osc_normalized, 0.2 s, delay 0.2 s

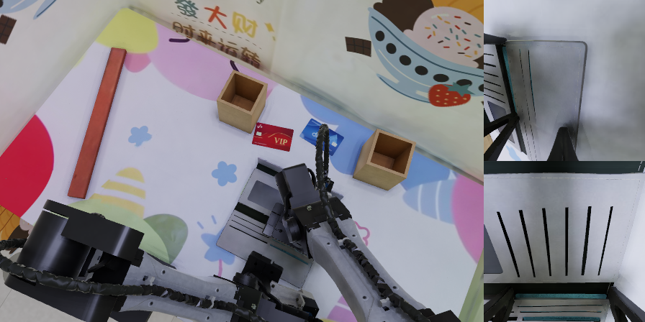R 196 -56 14, 5 0 -100, -1 -100 0, 93. L 114 -24 16, 51 -6 -86, -86 -1 -51, 0. Camera 55 1 811, 28 14 -95, 44 -90 0

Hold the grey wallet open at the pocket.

[0.002, 0.002, -0.001, 0.006, -0.015, -0.009, -0.64, -0.002, -0.001, 0.001, 0.000, 0.000, 0.000, 1.00]
